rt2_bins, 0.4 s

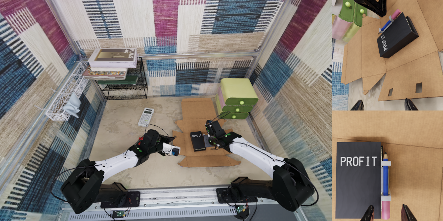R 284 -204 90, 48 3 -88, 8 -100 1, 34. L 259 18 132, 43 -75 -51, -65 13 -74, 46. Camera -109 46 883, 63 0 -78, -3 -100 -3

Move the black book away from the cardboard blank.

0 123 129 106 128 130 130 162 128 128 128 128 128 128 130
